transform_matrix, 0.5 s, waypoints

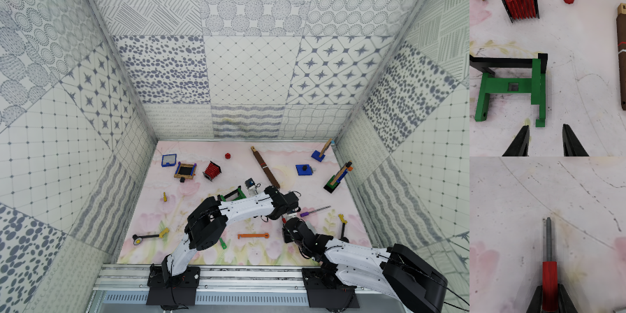R 207 -173 15, 64 17 -75, 25 -97 -1, 13. L 281 -12 122, 59 32 -74, 54 -84 7, 34. Camera -95 65 906, 62 1 -78, 1 -100 0
right matrix: 0.725 0.248 0.642 0.207 0.181 -0.969 0.170 -0.173 0.664 -0.007 -0.747 0.015; gripper: 0.013
left matrix: 0.600 0.539 0.592 0.281 0.440 -0.839 0.319 -0.012 0.669 0.069 -0.740 0.122; gripper: 0.034

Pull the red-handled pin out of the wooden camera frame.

right matrix: 0.724 0.243 0.646 0.208 0.182 -0.970 0.161 -0.175 0.666 0.001 -0.746 0.015; gripper: 0.000
left matrix: 0.589 0.547 0.595 0.280 0.384 -0.837 0.390 0.002 0.711 -0.001 -0.703 0.124
